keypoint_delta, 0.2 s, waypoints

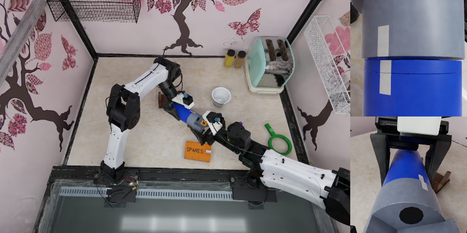R 94 700 330, -70 28 66, 68 -3 73, 94. L 20 734 395, 47 71 -53, -69 -8 -72, 64. Camera 875, -2 89 46, 100 2 0

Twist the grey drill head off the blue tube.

R502500499499497500498494501 L500500500528503530472497470
